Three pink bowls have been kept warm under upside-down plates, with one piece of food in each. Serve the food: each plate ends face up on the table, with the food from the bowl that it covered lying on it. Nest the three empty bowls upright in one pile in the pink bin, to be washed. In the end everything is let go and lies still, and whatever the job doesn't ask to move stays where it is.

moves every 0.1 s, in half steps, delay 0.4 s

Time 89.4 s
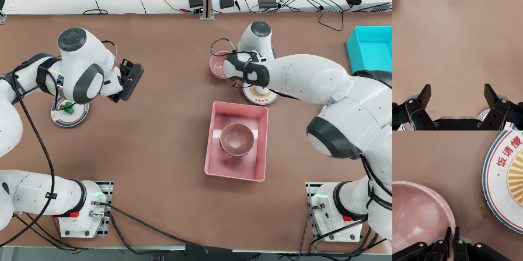C572 R536743401488598514563519425008e586619298 L430697358507598517456518412088e382590243

R515340459496464496493
R520342447494462496493
R524358442494462496493
R529382430496462494493
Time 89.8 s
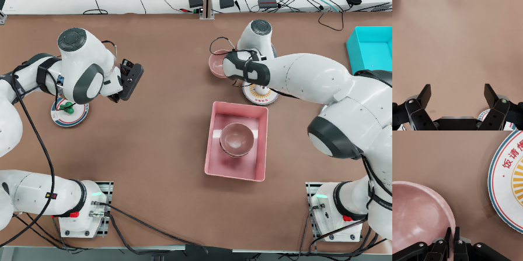C572 R535737402487598515568520430007e588616297 L430697358507598517456518412088e382590243

R534404422497462492493
R539426404497462492493
R542438389496462494493
R545454377496462494493
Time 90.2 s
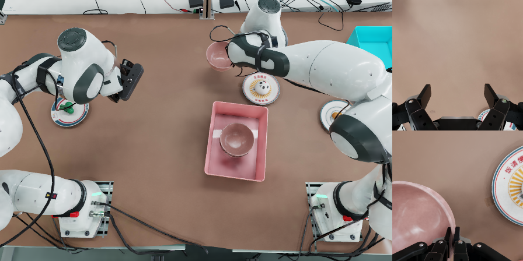C572 R535716398484598511581519444007e596608292 L430697358507598517456518412088e382590243

R549466369494462496493
R550478363494460496493
R552486363496460496493
R550490363496460498493
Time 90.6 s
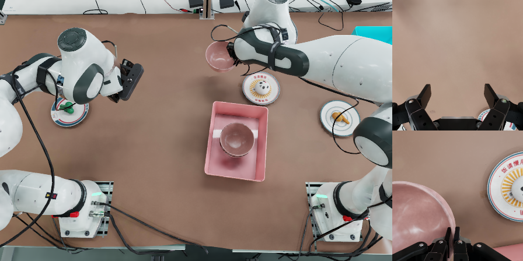C572 R536707391484598509589518458007e602602288 L430697358507598517456518412088e382590243

R546492363496460500493
R544494365498460502493
R541494367500460502493
R539494366500460502493
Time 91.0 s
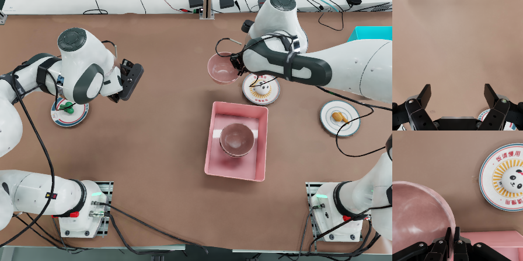C572 R539705377485599505596516476007e611595282 L430697358507598517456518412088e382590243

R537494366500460504493
R537494366500458504493
R539494368500458504493
R539496368500458504493
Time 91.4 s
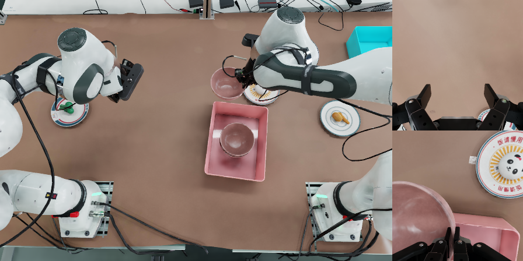C572 R543705360485599500599515496007e623591277 L430697358507598517456518412088e382590243

R537496370502460506493
R531496396502470504493e589496462
R531498404502472504493e583500464
R532500414502474504493
